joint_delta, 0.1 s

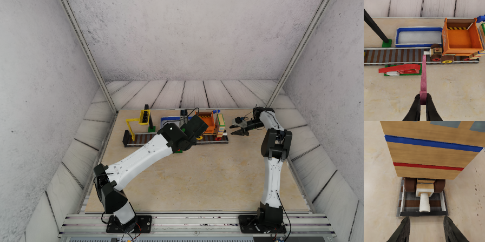R joints -10 149 132 -81 -56 -111, 493 -253 79, 8 83 -55, 98 2 17, 43. L joints -52 95 101 -65 -33 -44, 310 51 284, 69 0 -72, 1 -100 1, 8. Camera -125 54 880, 66 1 -75, 0 -100 -1

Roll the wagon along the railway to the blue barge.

R516494450563498524501 L500499502494493500492
